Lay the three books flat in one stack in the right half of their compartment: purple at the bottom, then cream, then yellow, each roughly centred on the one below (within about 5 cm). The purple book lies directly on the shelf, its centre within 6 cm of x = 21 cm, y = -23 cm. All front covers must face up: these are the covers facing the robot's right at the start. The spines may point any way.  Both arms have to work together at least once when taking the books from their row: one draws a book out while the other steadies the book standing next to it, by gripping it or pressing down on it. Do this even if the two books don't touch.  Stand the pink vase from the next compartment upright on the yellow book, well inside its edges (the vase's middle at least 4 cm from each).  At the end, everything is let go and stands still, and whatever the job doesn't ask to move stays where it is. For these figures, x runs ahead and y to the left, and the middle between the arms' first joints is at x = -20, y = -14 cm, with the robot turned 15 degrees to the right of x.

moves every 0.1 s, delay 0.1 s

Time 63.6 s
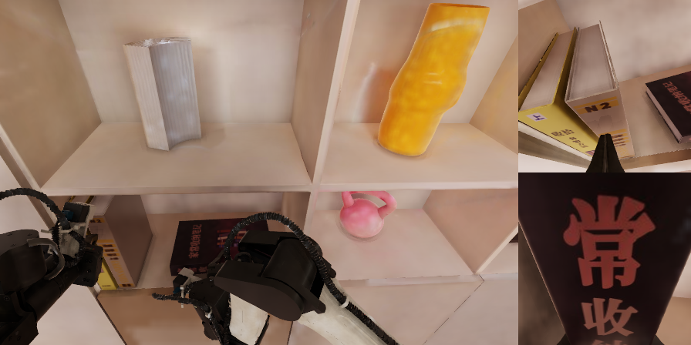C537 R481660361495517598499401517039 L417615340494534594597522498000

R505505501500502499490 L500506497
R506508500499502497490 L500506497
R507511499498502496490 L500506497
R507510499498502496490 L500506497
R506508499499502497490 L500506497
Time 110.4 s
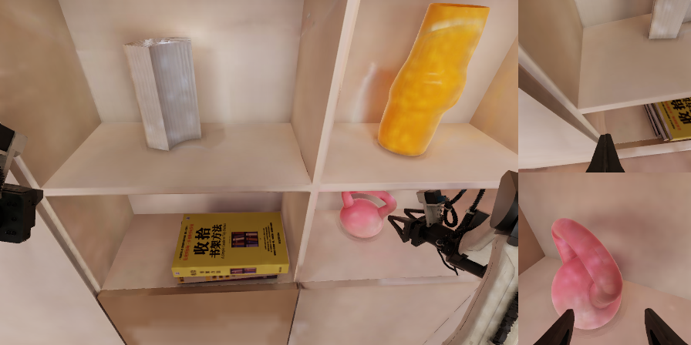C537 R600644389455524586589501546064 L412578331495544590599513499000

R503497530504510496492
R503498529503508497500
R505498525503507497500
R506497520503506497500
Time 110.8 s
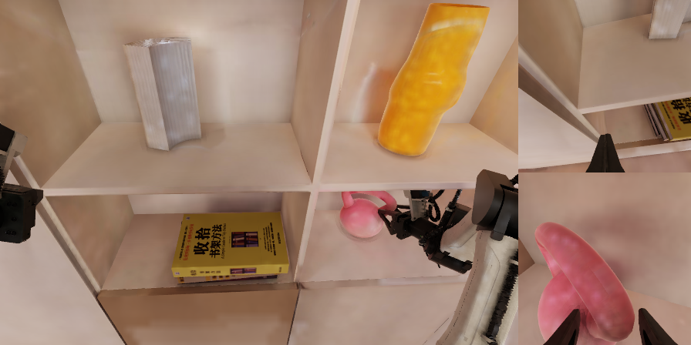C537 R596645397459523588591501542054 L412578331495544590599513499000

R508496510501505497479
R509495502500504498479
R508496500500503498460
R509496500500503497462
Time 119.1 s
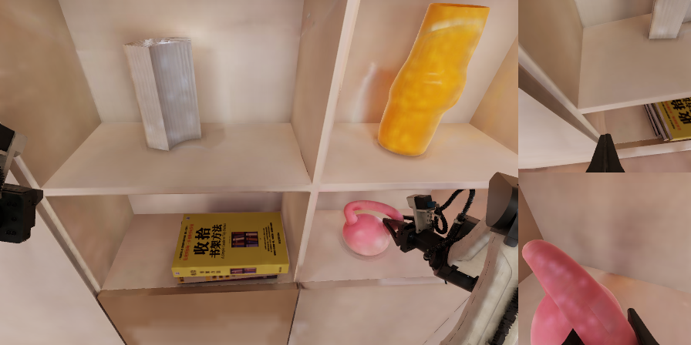C537 R593643384458523588590500543034 L412578331495544590599513499000

R503502501
R503503501
R501481500504498501490
R499459499508496502490
R499451494507496505490
R498443491507496506490
R490448481507494503490
R482459470505492501490
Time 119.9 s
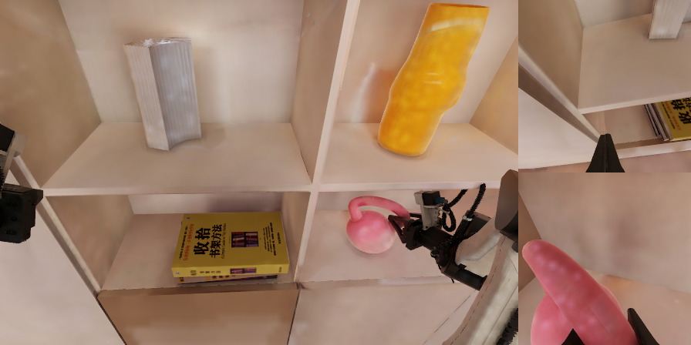C537 R594636381461523589592501540034 L412578331495544590599513499000

R474471461502491502490
R470477459501491502490
R470477460502491502490
R476476472504491502490
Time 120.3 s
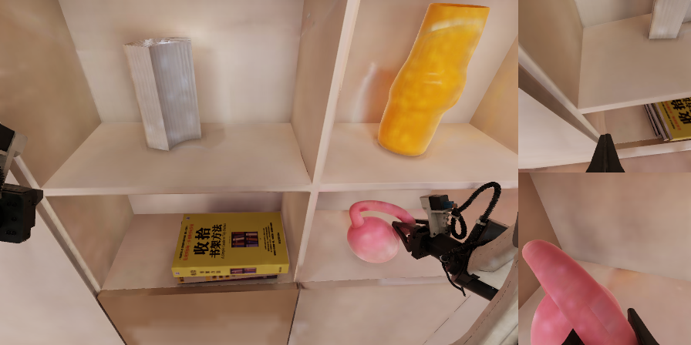C537 R589632369462527588592504539034 L412578331495544590599513499000

R478475473504492501490
R477474471503494501490
R475475467501495501490
R472474466500496501490
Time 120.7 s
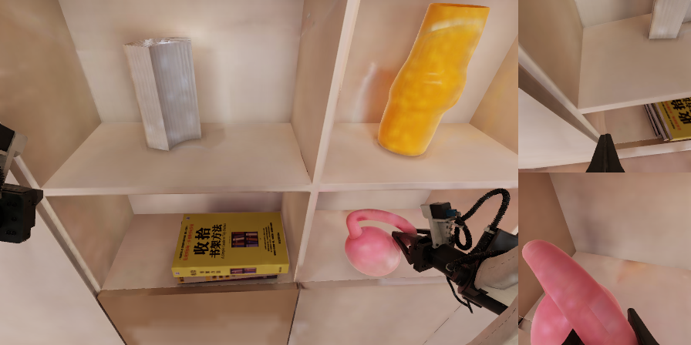C537 R584629358462530587592505538034 L412578331495544590599513499000

R472475467499497502490
R476480473499497503490
R473481475498497503490
R470481475497497503490
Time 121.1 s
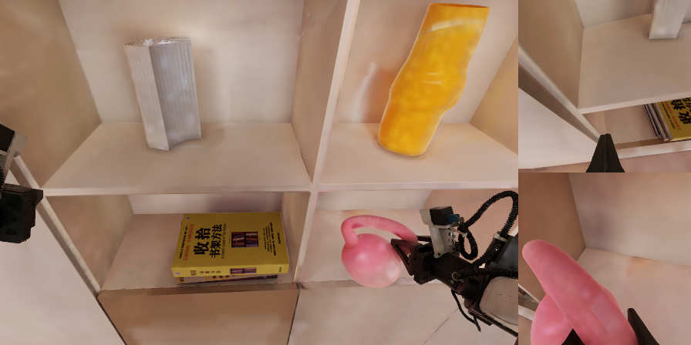C537 R578623348464534587593502537034 L412578331495544590599513499000

R471481478498496503490
R468473479499498503490
R466469479499500503490
R463459480502503501490
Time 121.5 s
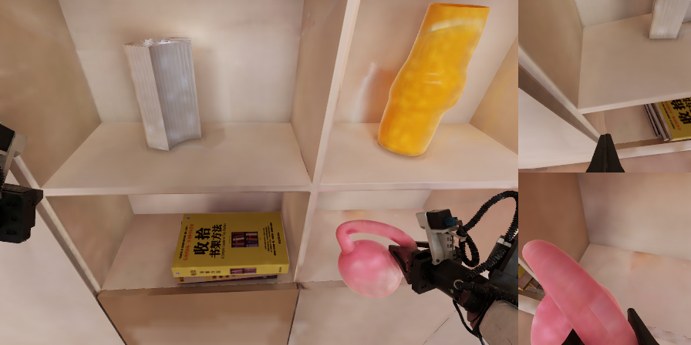C537 R572618340469538587594499534034 L412578331495544590599513499000

R465453484504506501490
R468452491506508504490
R474445497509511505490
R481440501511513508490
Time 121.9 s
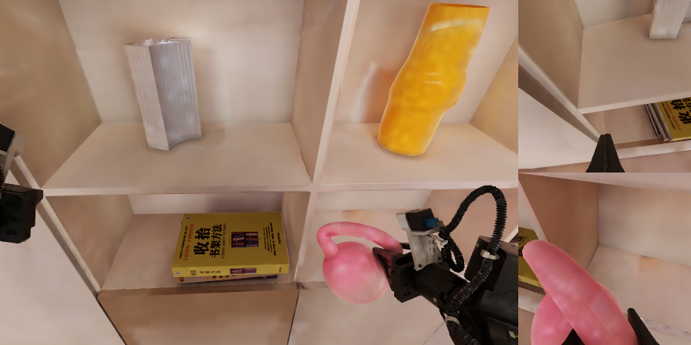C537 R558611333471539588594492534034 L412578331495544590599513499000

R485434504514515510490
R488436507514517512490
R487438509513518513490
R486438508513519516490
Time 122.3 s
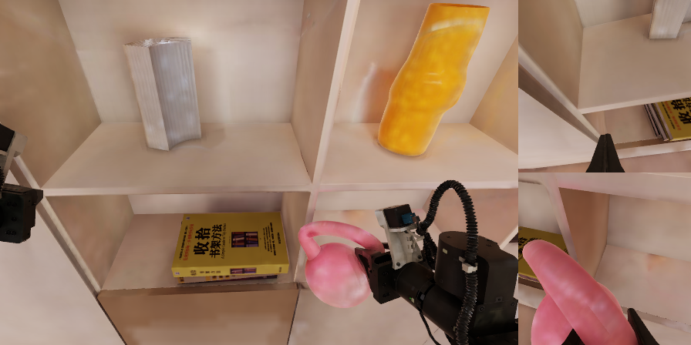C537 R548608330473542587594493532034 L412578331495544590599513499000

R485436508513521518490
R483437506514522521490
R481437504514523523490
R477440503515524526490
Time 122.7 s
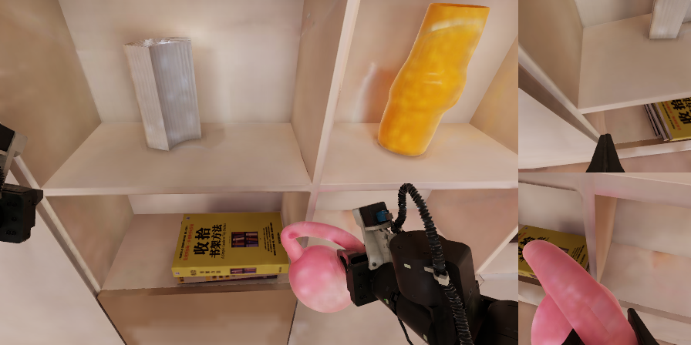C537 R539606327477545586595492529034 L412578331495544590599513499000

R473443501516524527490
R477447503516522527490
R475452503516520528490
R471456502516519529490
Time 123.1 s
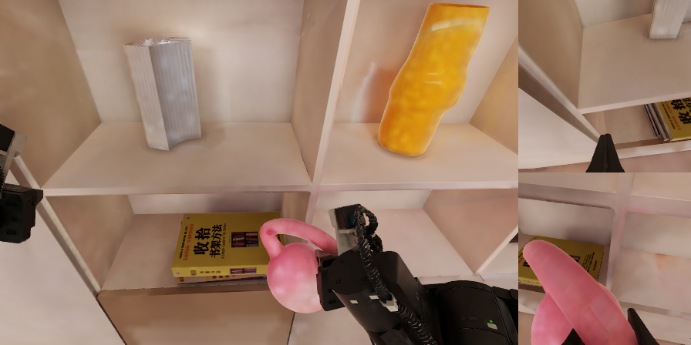C537 R528603325483541589597492522034 L412578331495544590599513499000

R464458500517517530490
R465457500516514530490
R463459502517513532490
R461460503517513534490
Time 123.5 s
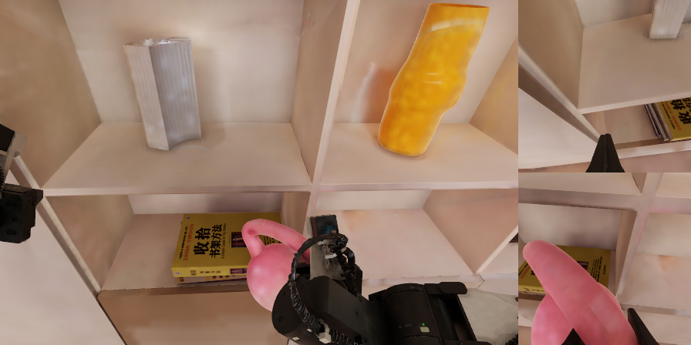C537 R519604323487536593599494516034 L412578331495544590599513499000

R453461501519512534490
R462461501516510532490
R465464500515510531490
R466467500515511529490
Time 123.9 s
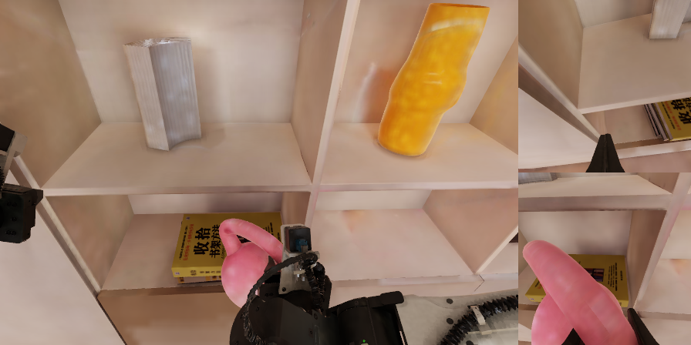C537 R508605322486527595599501514034 L412578331495544590599513499000

R468472511515515524490
R472474520513517521490
R479470534512520520490
R485467544511523519490
